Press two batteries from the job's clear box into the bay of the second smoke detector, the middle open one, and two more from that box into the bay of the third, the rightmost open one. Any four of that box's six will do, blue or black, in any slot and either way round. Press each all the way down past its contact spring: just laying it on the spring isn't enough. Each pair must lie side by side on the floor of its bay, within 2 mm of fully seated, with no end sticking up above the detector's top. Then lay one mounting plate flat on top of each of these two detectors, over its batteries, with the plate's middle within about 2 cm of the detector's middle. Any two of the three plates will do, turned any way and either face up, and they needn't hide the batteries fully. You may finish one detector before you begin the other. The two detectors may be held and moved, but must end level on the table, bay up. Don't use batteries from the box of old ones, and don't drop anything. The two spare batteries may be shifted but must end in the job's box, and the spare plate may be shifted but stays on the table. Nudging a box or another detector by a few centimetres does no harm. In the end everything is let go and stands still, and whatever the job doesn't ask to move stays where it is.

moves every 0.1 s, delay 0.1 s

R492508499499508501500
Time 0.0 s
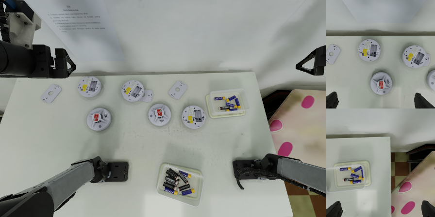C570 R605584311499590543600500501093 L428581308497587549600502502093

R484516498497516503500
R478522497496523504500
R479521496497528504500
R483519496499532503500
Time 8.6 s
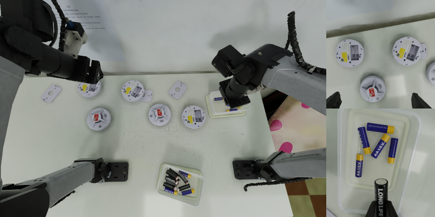C570 R562631304516599505531500405014 L441600315505593538599502483082

R482488496506473498500 L514523509496508502484
R482490497506473498500 L514523509496508502492
R482493497506472498500 L514523509496508502500
R481494497506472499500 L514523508496508502500
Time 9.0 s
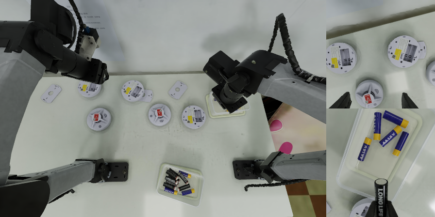C570 R557629302517598512555500417014 L446607318507594533597501476063

R481493497506472499500 L514523508496508502500
R479492498506472500500 L514524508496508502500
R479492499507472500500 L514524508495509502500
R479492499507472500500 L514524507495509502500
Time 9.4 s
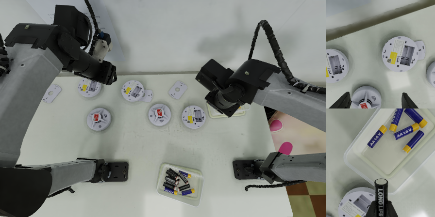C570 R551630300516597519576500435014 L450614321508595529595501470063

R479492498507472500500 L514524507495509501500
R478492499507471500500 L515524506495509501500
R477492499507471500500 L514525506495508501500
R477493499507471500500 L515526505495508502500
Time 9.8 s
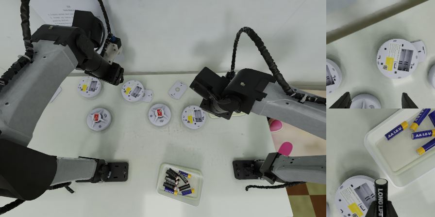C570 R546630298512596525591499459014 L454621324509597524593501463063

R476493499507471501500 L514526504495508501500
R476496498506471501500 L512527503496508501500
R475498499507471501500 L510528502496507501500
R479504500506478502500 L507524500497505501500
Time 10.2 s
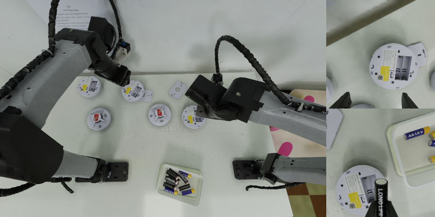C570 R542631296508595529598497483014 L458627326509598520591500458063

R483507502505485503500 L505519499498504500500
R487507503505491504500 L503513498499503500500
R487506504505493505500 L502510498
R488505503504495505500 L502509497
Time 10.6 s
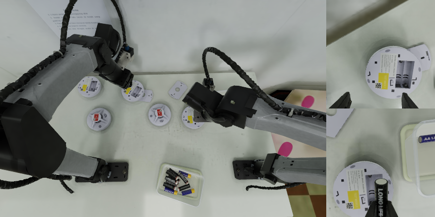C570 R539635294505595532600495501014 L459633326509598519590500455063

R487503503504496505500 L502509497
R487502503504496505500 L502510496498502500500
R488503503503496505500 L502510495497502500500
R489504502503496504500 L501510495497502500500
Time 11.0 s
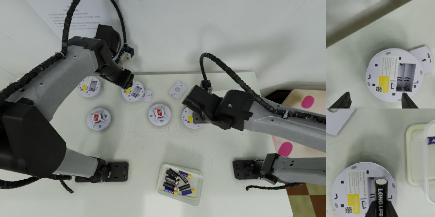C570 R538638295503594533600496504014 L459634327509598520589500455063

R490502502503497504500 L501509495497502500500
R490500502503498504500 L501508495497502500500
R490498502502499504500 L501507494497502500500
R491497502502499504500 L501506494497502500500
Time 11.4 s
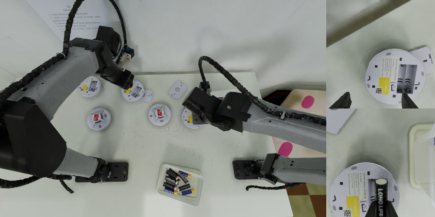C570 R538640295502594534600496506014 L459635327509598520589501455063

R492497502502499503500 L501506494497502500500
R492497502502499503500 L501505494497502500500
R493498501502499503500 L501505495497502500500
R494498501 L502504496
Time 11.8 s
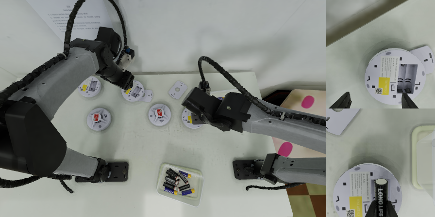C570 R537640295500594534600497506014 L459636327509598519589500455063

R497498501 L502502496
L501500497
L501500498
hold
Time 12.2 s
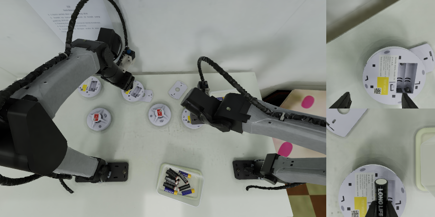C570 R535639295498594535600499507014 L459637326509598517589500454063

hold
hold
R500505497
R500509495501501502500
R500510495
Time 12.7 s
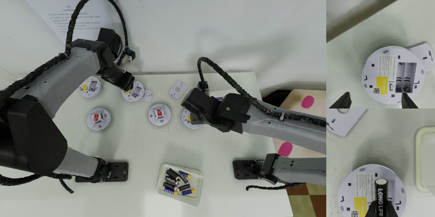C570 R536640295499594535600499507014 L460637326510598517589499454063

R498508498501502502500
R496504501502502503500
R496505502502502503500
R498506499
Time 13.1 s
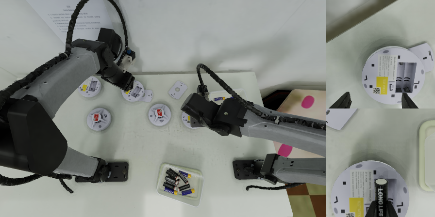C570 R536643293498593536600499508014 L460637326510598517589499454063

R498504499
R498502496
R499501494
R500501495
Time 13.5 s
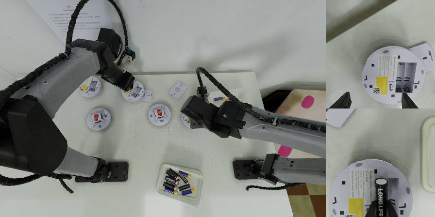C570 R535645293498593536600500508014 L460637326510598517589499453063

R500500497
R501500498
R501500498
R501500498
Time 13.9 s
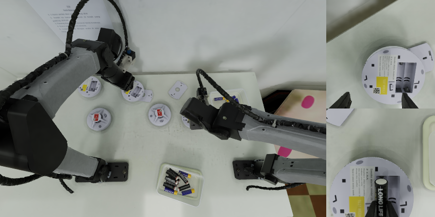C570 R535645292498593537600500507014 L460637326510598517589499453063

R501500498
hold
hold
hold
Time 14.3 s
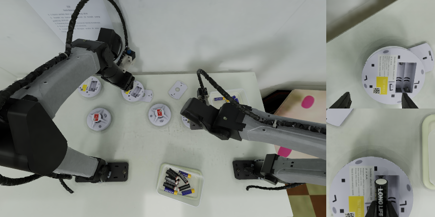C570 R535645292497593537600500506014 L460637326510598517589499453063

hold
R500498499499500500514
R500496499499500500508
R500490499
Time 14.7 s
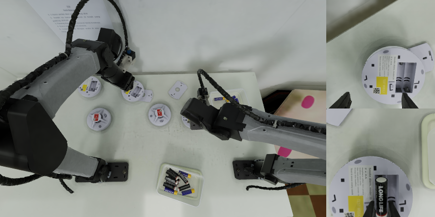C570 R536645292498593537600500506017 L460637326510598517589499453063

R498483500
R494485502497493498500
R490488505495486495500
R490495505492480491500
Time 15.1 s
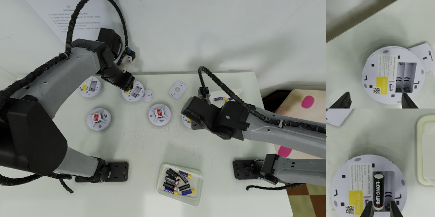C570 R536641291498593536600499508022 L460637326510598517589499453063

R490502503490476488500
R495506501491482489500
R495507500491481489513
R494505501490479489513
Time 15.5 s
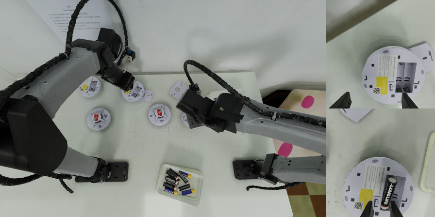C570 R533640292500595530596492526024 L460637326510598517589499453063

R494504502492483492508
R494505503491482491516
R494505502490479490515
R494505503492483491508
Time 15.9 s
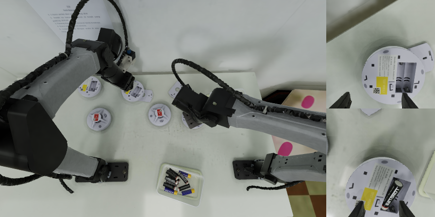C570 R531641293504597525589486542045 L460637326510598517589499453063

R497505501494489494500
R500504499495494496500
R499504500496496498500
R498504501496498499500
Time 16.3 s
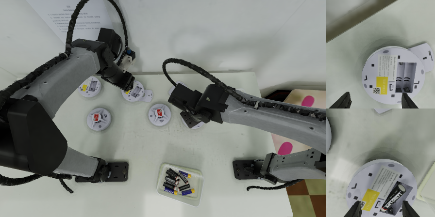C570 R530641293506597522584483552049 L460637326510598517589499453063

R497504501497498499500
R498503501
R499502501
hold
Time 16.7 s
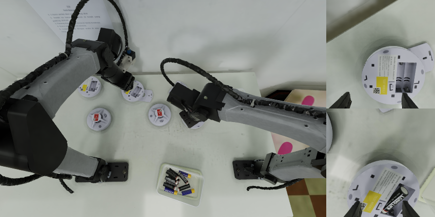C570 R530642293507598520583483554049 L460637326510598517589499453063

hold
hold
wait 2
R501503500 L502508501502501500500
R503506500 L504516502503501500500
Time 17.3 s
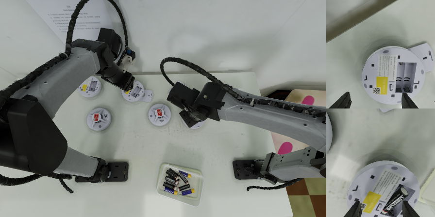C570 R530642293507598519582484554049 L460637326510598517589499453063

R503512500499501499500 L504522501
R504517498 L502523500
R504521497 L500519502
R504521496498500499500 L499514503
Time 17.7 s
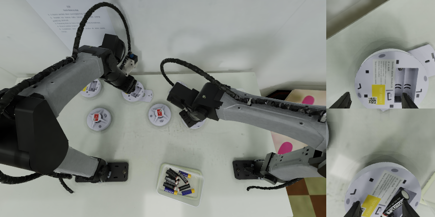C570 R530643293508598519583483554049 L461642325510598518588500452063

R505521495 L499511502
R506521494497500498500 L499509501
R506524494497501499500 L498510499
R507526493496501499500 L498510499
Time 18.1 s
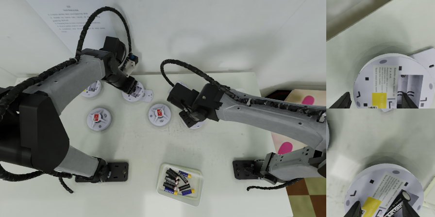C570 R530644293506598519583484554049 L461644326510598519588500452063

R507527493495501499500 L498510498
R508528493493501501500 L498508498
R509528493491500503500 L498507498
R509529493490500506500 L498506498
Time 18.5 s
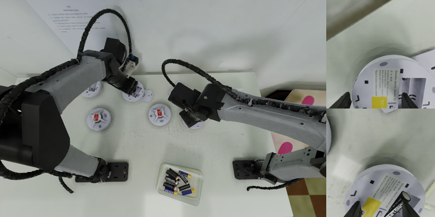C570 R530645294503598518583487554049 L461646327511598520588500452063

R509529492489500507500 L498506497
R500500500500500500500 L500500500500500500500
R500500500500500500500 L500500500
hold
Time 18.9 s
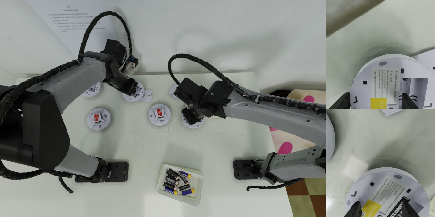C570 R529645294496599514584496554049 L461647326510598519588500452063

hold
hold
hold
R500486500 L500499500500500500484
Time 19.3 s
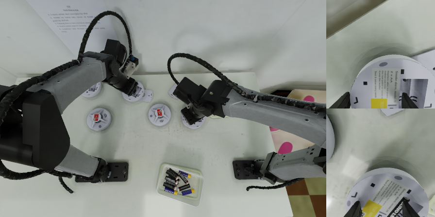C570 R529645295497599514584496554049 L461647326511598519588500452063

R501471500501502499500 L500499500500500500484
R501457500501503500500 L500499500500500500492
R503466499 L500499500500500500493
R512474498500510499500 L500498500500500500493
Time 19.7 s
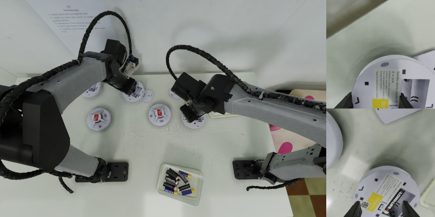C570 R528638296497599515585495553049 L461647326510598520588500452054

R519479498499517498500 L500498500500500500493
R522481501500523499500 L500484500
R521482503501526500500 L500471500
R524486505501528500500 L501457500
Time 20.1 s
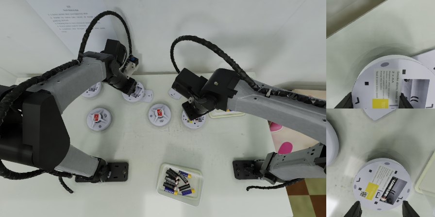C570 R530635295501599513589493544049 L461647326510598519588500452054

R524487505501529500500 L503448500
R523488506502530500500 L510452489502498499490
R522488505502530500500 L517460477501496500490
R522488505502530500486 L523475467500494500504
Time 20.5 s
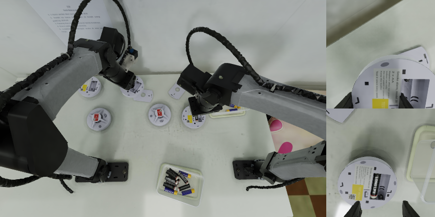C570 R537634297508599511598490516049 L463635326511598519588500452054

R522489505502529500486 L524484464500492500500
R523489505502529499477 L522491464500490500500
R523490505502529499484 L521494465500489500490
R523490505502529499492 L521494467501488500490
